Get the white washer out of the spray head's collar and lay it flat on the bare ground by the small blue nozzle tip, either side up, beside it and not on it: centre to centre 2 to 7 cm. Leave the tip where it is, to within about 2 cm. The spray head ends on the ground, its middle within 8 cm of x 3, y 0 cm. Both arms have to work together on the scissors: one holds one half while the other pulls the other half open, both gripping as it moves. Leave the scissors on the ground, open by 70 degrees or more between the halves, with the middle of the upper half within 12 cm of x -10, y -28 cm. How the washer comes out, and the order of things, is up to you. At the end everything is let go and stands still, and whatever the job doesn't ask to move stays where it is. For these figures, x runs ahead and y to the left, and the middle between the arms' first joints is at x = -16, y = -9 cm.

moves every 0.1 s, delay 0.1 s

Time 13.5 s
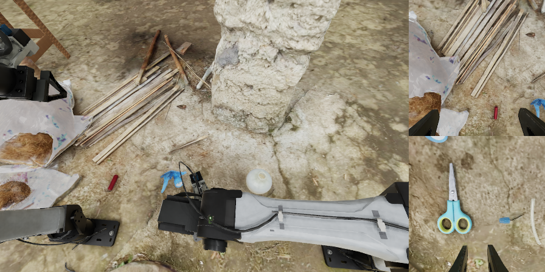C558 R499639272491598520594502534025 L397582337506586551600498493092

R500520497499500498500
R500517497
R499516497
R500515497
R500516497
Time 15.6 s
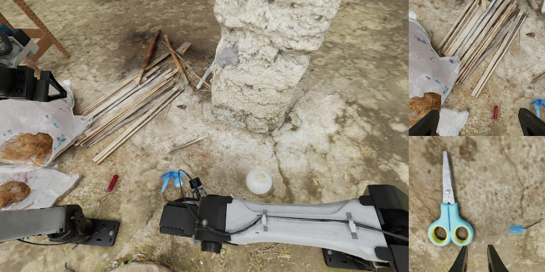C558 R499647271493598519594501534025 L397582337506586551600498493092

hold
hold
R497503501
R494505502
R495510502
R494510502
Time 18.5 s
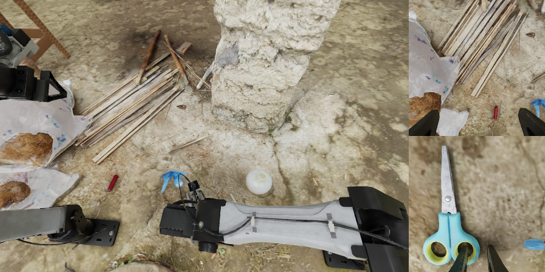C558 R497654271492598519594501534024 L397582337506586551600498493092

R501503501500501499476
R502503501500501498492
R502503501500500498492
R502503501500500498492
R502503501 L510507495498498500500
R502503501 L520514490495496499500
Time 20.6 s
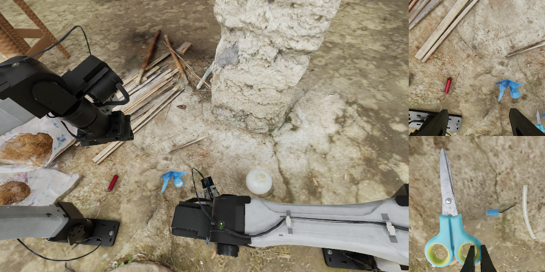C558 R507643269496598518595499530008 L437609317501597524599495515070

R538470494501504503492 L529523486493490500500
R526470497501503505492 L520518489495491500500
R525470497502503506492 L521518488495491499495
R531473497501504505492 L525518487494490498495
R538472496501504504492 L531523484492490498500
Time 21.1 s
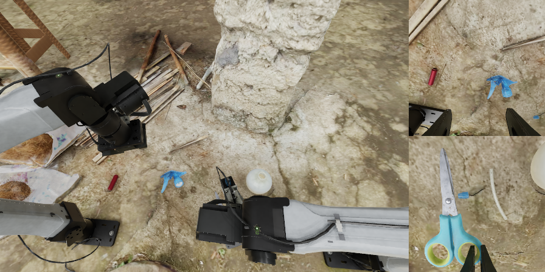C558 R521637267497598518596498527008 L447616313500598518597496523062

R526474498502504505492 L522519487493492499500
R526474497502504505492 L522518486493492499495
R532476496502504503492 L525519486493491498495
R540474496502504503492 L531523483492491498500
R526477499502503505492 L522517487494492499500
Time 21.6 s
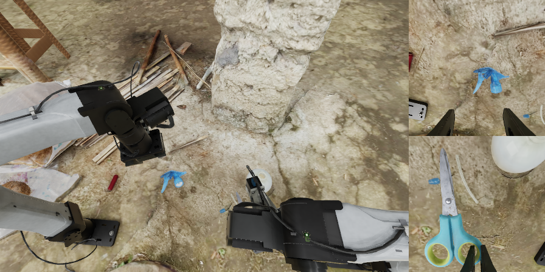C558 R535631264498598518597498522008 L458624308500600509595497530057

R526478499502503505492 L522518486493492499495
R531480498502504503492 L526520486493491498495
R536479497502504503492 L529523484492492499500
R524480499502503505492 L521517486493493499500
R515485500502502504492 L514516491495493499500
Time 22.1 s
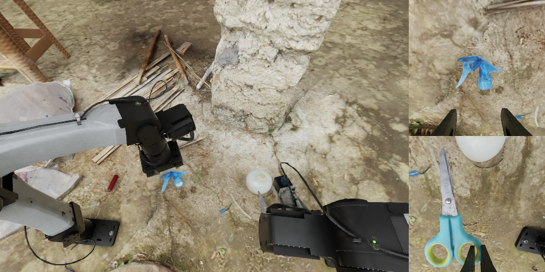C558 R547625263498598518598499518008 L467633302500600501593500538052

R511489501502502503492 L510515495496494498500
R510491501502501502492 L506519495496496499500
R509490501502501503492 L502520494495497501500
R508490501502501503492 L501517494496497501500
R508491501502501502492 L501514495497497501500
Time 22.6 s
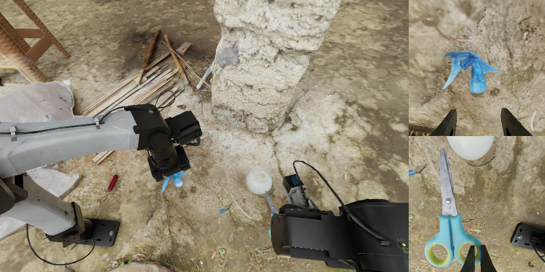C558 R550623262497598518599500517008 L471639301503600497590499543052

R507492502502501502492 L500512495497498501500
R507492502502501503492 L500512496497498501500
R507491502502500503492 L500513496497498501500
R507491502502500503492 L500512496497498501500
R505492502502500502492 L499509496
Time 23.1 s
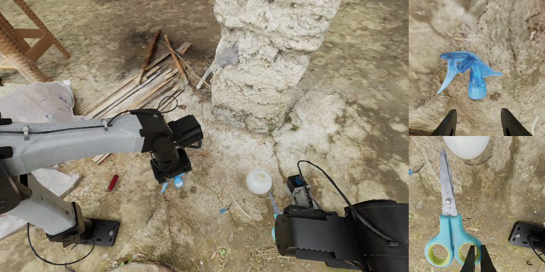C558 R552623262497598518599500516008 L472642301503600496590499544052

R505493502502500502492 L499506496
R504493502502500502492 L499504497
R504493502502500502492 L499504497
R504493502502500502492 L499504497
R504493502502500502492 L499504498
R504493502502500502492 L499504498
R502493502502500503492 L499504497
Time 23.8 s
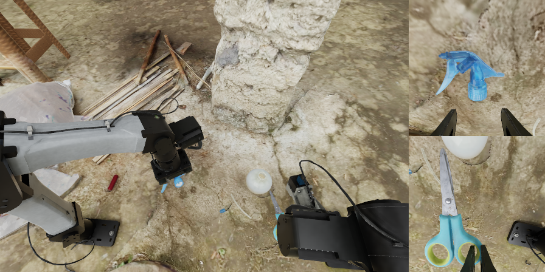C558 R552622262497598519599500516008 L472643300503600495589500545052

R501496502 L499504498
R500498501 L499504498
L499504498
L499504498
L499504497
L499503498
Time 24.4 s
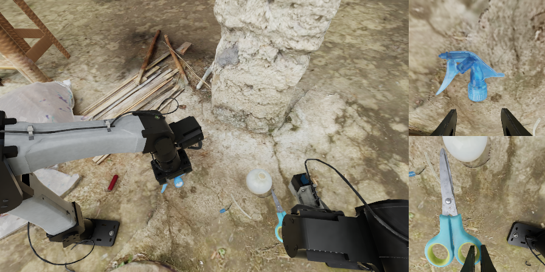C558 R553621262495598520599502516008 L472644300503600495589500545052

L500502498
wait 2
L500505498496500498500
L501508496492501496500
L501513493486501494500
L500516494481501492500
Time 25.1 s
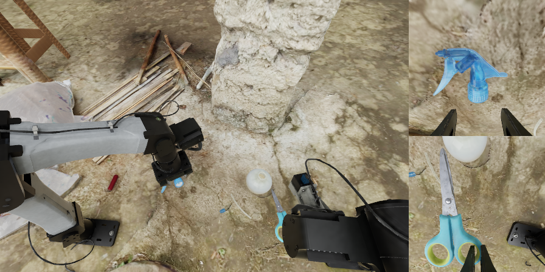C558 R553621262495598520599502516008 L473646299504599490589501546052

L500517495483502492500
L502515494487503493500
L502511494491503494500
L502509496494502495500
L500508499496502497500
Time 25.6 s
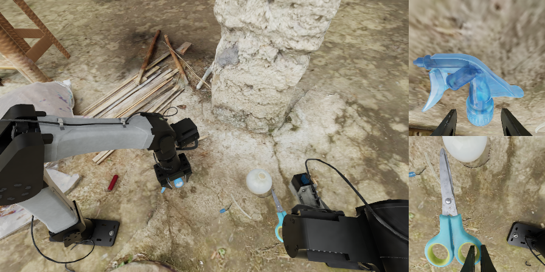C558 R553621262495598520599502516008 L473652297511596474589502546052

L499508500498501498500
L498509501
L498509501
L497507501
L498504501
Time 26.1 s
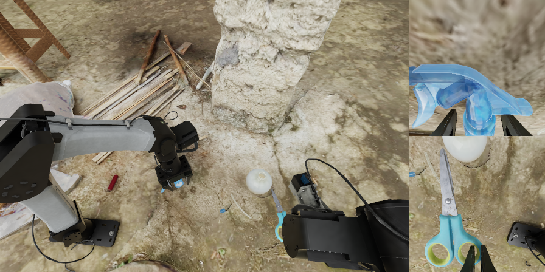C558 R553621262495598520599502516008 L473656296513595472589501545052

L498502501
L498502501
L498502501
L498501501
L498501501
L498501501
L498501501
L498501501
L498501501
L498501501
L498501501
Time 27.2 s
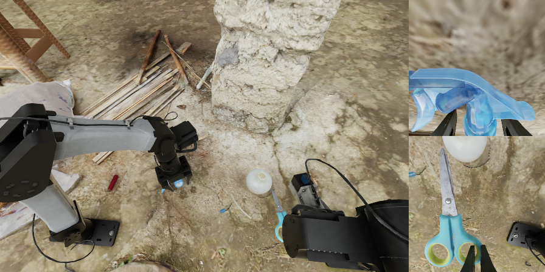C558 R553621262495598520599502516008 L473656296514595471589501545052

L498501501
L499501501
L499501501
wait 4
L499501501500500501460
L499501500500500501460
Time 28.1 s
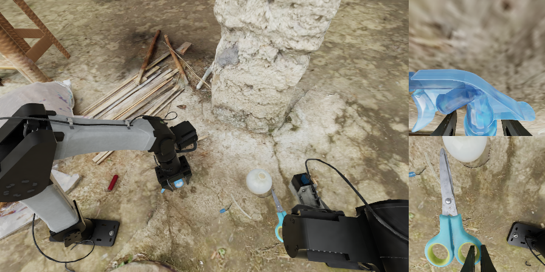C558 R553621262495598520599502516008 L473656296514595471589500545042

L499501500500500501468
L500501500500500501470
L499501500500501501470
L499501500500501501470
L499489501504500503490
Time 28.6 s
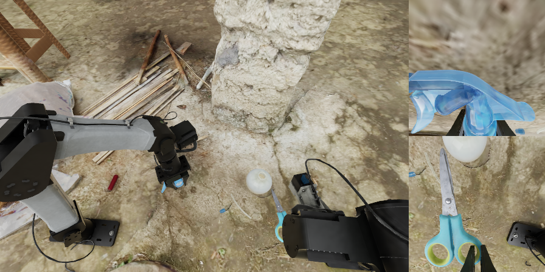C558 R553621262495598520599502516008 L474656296515594471589500545030

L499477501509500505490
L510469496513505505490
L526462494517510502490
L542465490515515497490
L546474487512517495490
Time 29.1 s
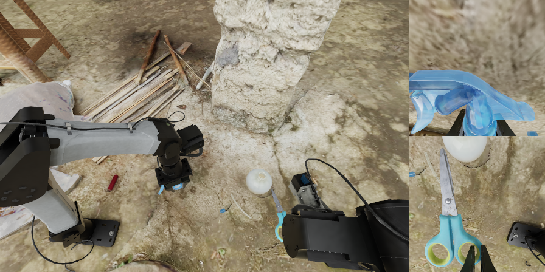C558 R553621262495598520599502516008 L472653293503597475592508539030

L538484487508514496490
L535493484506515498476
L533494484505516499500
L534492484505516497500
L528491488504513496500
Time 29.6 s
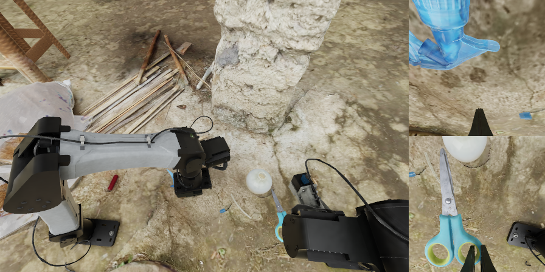C558 R553621262495598520599502516008 L486650288500599483598504520000

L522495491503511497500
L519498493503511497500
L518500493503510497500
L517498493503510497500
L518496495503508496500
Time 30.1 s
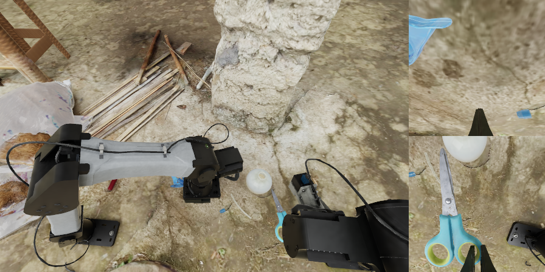C558 R553621262495598520599502516008 L492652284497599485600504506000

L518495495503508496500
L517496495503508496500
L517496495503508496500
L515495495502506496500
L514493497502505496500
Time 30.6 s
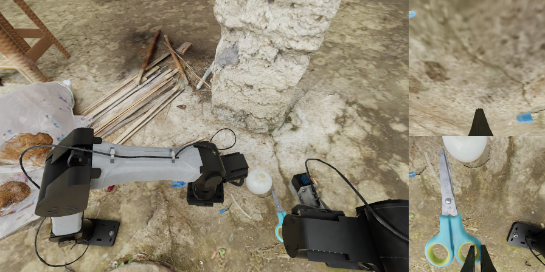C558 R553621262495598520599502516008 L494655283495599486600505499000

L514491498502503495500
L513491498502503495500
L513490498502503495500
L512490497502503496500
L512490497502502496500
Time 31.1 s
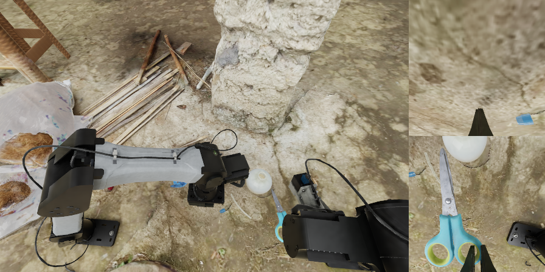C558 R553621262495598520599502516008 L495655283495599486600505497000

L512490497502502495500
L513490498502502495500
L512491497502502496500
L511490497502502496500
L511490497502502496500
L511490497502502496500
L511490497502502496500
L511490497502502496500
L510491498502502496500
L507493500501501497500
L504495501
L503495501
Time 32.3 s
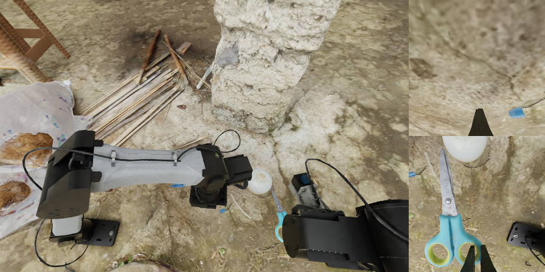C558 R553621262495598520599502516008 L497654282497599487600502496000

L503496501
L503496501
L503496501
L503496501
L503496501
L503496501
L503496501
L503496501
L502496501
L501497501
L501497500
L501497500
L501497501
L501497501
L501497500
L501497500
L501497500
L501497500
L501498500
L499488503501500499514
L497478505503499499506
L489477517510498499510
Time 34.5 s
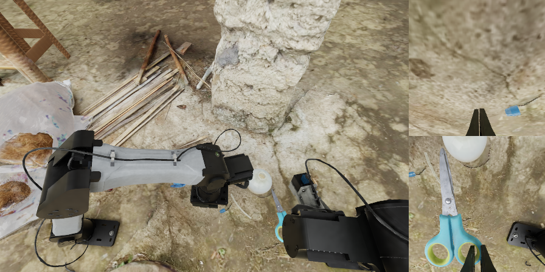C558 R553621262495598520599502516008 L497653282498599488600502495005

L480479528516496498506
L479484527516495499506
L471491533517493501513
L467497538519492502513
L467498534517492503506
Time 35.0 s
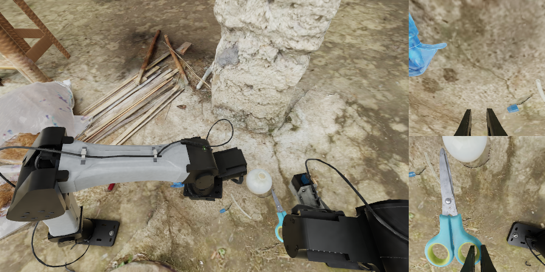C558 R553621262495598520599502516008 L493647290501600505600500497022

L468494535518492502513
L469494534519492501513
L468495533518492502506
L474496524513493502500
L477497521511494502512
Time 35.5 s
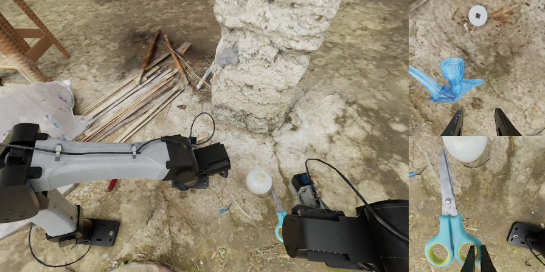C558 R553621262495598520599502516008 L485646301500597524600500502038

L478497519510494502513
L478497518509494502507
L479497516508495501500
L481498514507495501500
L481498512507495501500
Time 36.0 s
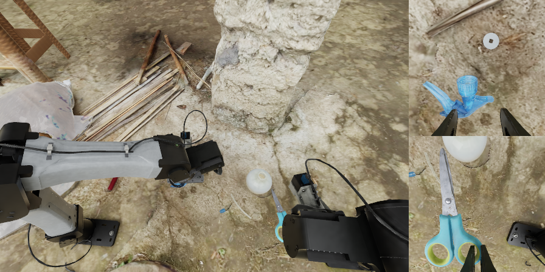C558 R553621262495598520599502516008 L480645308498593536600500506050

L483498512506496501500
L482498511506496501500
L483498511506496501500
L484499508504496501500
L486499506503497501500
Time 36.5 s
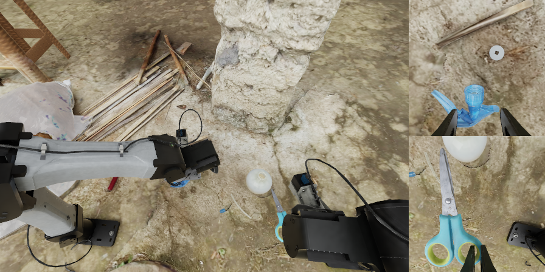C558 R553621262495598520599502516008 L478644311497591542600499508050

L487500505502497501500
L488500504501497501500
L488500503501497501500
L489500503501497501500
L489500502
L489500502
L489500502
L489500503
L489500503
L490500502
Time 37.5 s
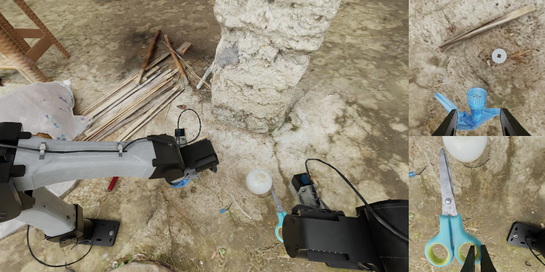C558 R553621262495598520599502516008 L477644312497590543600499509050

L491500501
L491500501
L491500501
L491500501
L492500501
L492500501
L493500502
L493500501
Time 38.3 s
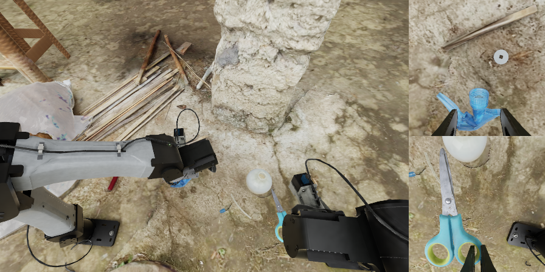C558 R553621262495598520599502516008 L477644312496590543600500509050

L494500501
L494500501
L495500501
L495500501
L495500501
L495500501
L495500501
L495500500
L496500500
L498500500
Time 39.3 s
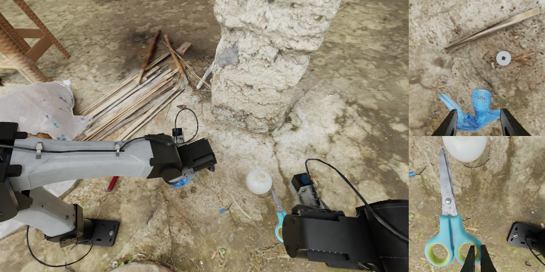C558 R553621262495598520599502516008 L476644312496590543599500511050

hold
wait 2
L504502509497502500500
L509504518494505500500
L516505526490508500494
L525507526488511500494
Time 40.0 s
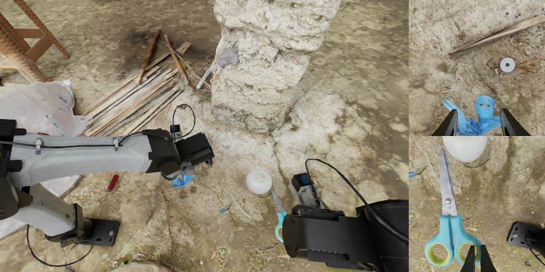C558 R553621262495598520599502516008 L474643316495591542599499512049

L525510522488513501500
L521511513489512501500
L518512509490511500500
L517512508491510500500
L516513507492509500500
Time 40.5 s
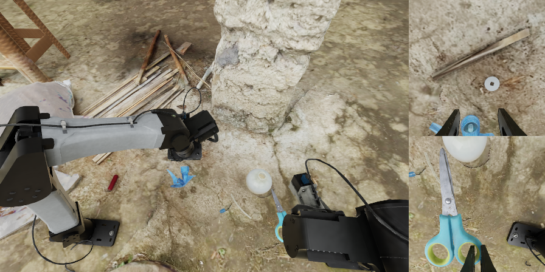C558 R553621262495598520599502516008 L480645325499595533600500504045

L515513506493508500500
L514512505493507500500
L513511505493506499500
L513511506494506499500
L513512505494506499500
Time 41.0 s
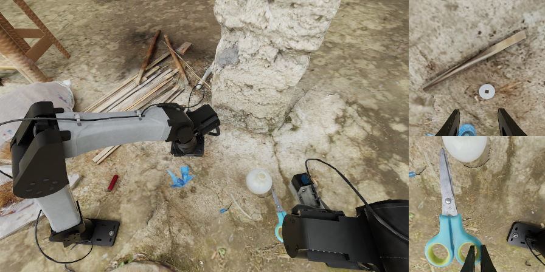C558 R553621262495598520599502516008 L482647328500596527600500500045

L512510503495505500500
L511509501496505500500
L510508500497504500500
L509507500497503499500
L509507500497503500500
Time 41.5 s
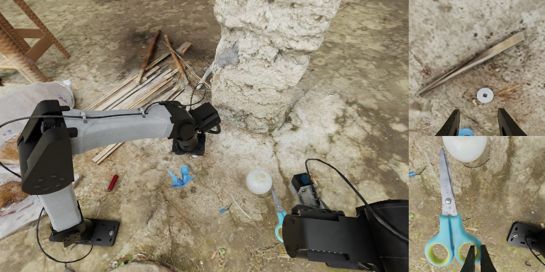C558 R553621262495598520599502516008 L483648329501597525600500497045

L509507500497503500500
L509507501497503500500
L509508501497503500500
L509508500497503500500
L509508500497503499500
L509507500497503499500
L508507500497503500500
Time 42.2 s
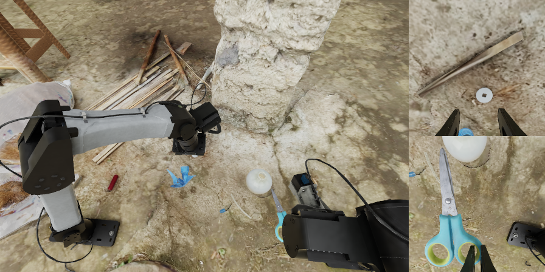C558 R553621262495598520599502516008 L483648329501597524600500497045

L507507500497502500500
L508507501497502500500
L507512500497502500500
L507517499498502499500
L505522498497503500500
L502527496496503501500
L500528494496502502500
L500525495496502502500
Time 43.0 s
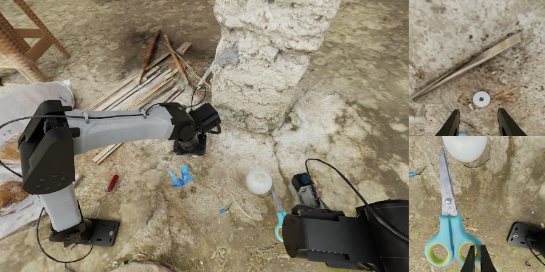C558 R553621262495598520599502516008 L484650330503597526600498497045

L500524495495502503500
L502524496496502502500
L502525496496502502500
L501526495496502502500
L501523495496502502500
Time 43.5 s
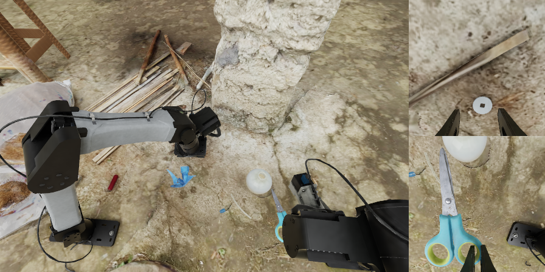C558 R553621262495598520599502516008 L484653330503597525600498497045

L501520495496502502500
L501517495496502502500
L501516495496502502500
L501516495496502502500
L501516495496502502500
L501516495496502502500
L501516495496502502500
L502514496497502501500
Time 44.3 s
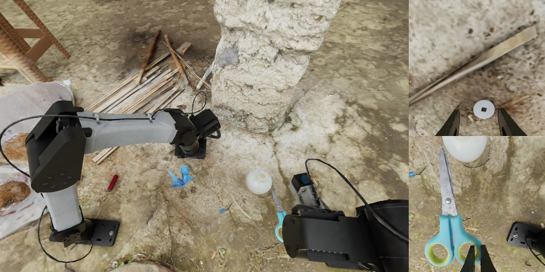C558 R553621262495598520599502516008 L484655329502597525600499497045

L502510497497502501500
L502510497497502501500
L502510497497502501500
L502510497497502501500
L502510497497502501500
L502510497497502501500
L502510497497502501500
L502510497497502501500
L502510497497502501500
L502510497497502501500
L502510497497502501495
L502510497498502501495
L500510497498501501494
L499510497498501502494
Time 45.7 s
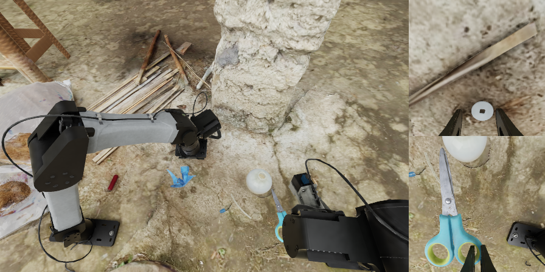C558 R553621262495598520599502516008 L484656329502597524600499495039

L499510497498501502494
L499510497498500502494
L499510497498500502494
L498510496498500502494
L498510496498500502494
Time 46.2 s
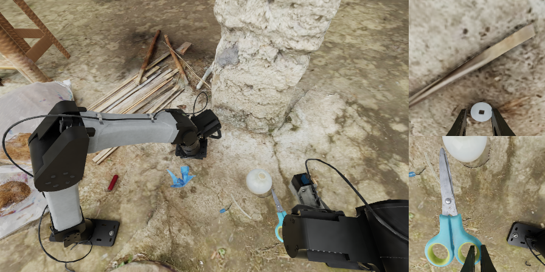C558 R553621262495598520599502516008 L484656329502597524600499495029

L498510496498500502494
L498510496498500502494
L498510496497500502494
L498509495497500502494
L498509495497500502495
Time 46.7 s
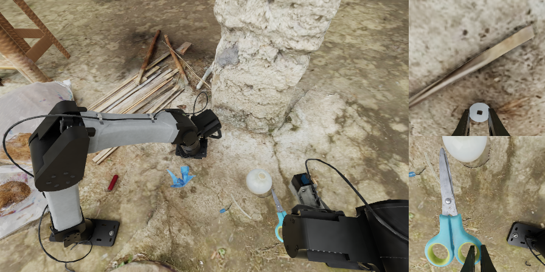C558 R553621262495598520599502516008 L484656330502597525600499495022

L498509495497500502495
L498509495497500502507
L498510495
L498510496
L498509495
L498509495
L498509495
L498509496
L498510495497500502500
L498509495
L498509495
L498509496
L498509496
L498509495
L499505496
L499502497
L501492498
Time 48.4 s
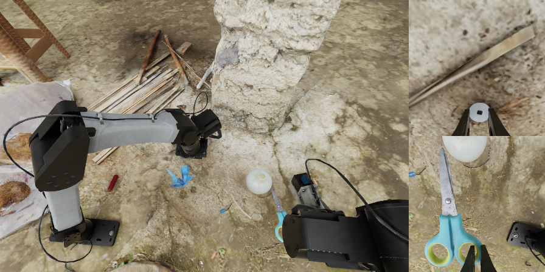C558 R553621262495598520599502516008 L484656330502597524600499495022

L502484498
L504473494
L510463494502500497500
L517464484504501495500
L521467472505502493500
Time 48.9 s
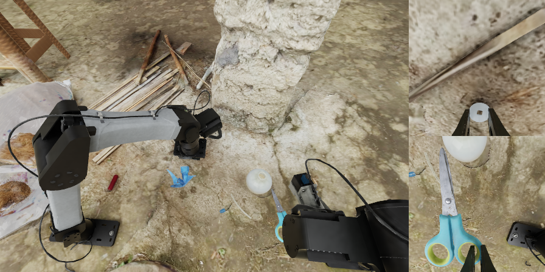C558 R553621262495598520599502516008 L482654326496598518600505494022

L521469469505502493500
L516470465505501493500
L512474463504500494500
L509477465504499495500
L511478464504500495500
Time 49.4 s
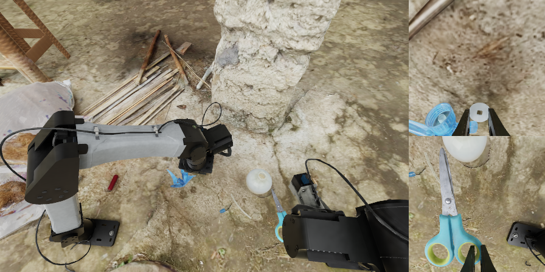C558 R553621262495598520599502516008 L489652312498598518599504488022

L510477463504499495500
L509477466505499494500
L510477464505499494500
L510477464505499494500
L510477467505499494500
